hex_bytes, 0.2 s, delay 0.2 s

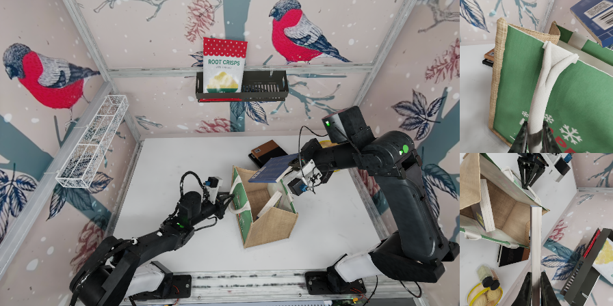R 174 491 361, -51 76 40, -58 -65 49, 8. L -12 732 396, 76 25 60, 65 -31 -69, 14. Camera 899, -1 77 64, 100 2 0

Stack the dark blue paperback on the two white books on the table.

69485583C6F37ED817FFF800800800800800800E42
